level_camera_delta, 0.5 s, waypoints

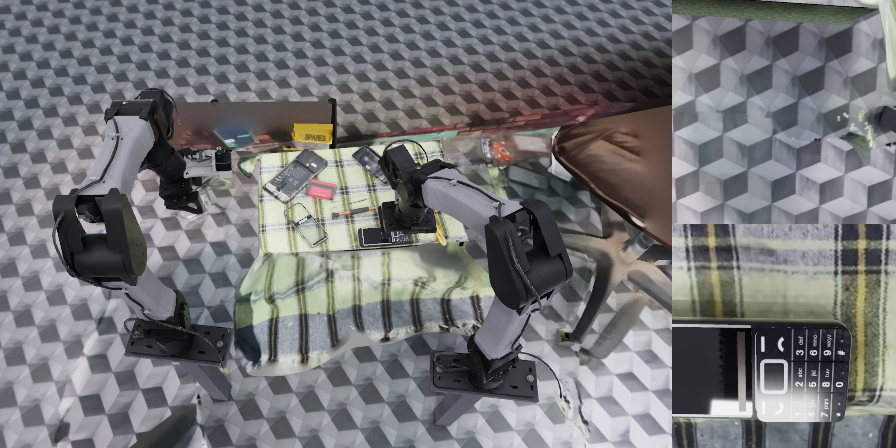R 145 939 553, -2 98 19, 99 -1 11, 68. L -289 855 585, 27 96 3, 15 -1 -99, 70. Camera 1015, 0 86 52, 100 0 0

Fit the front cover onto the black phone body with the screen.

R500494498501501500501 L500500500500500500501
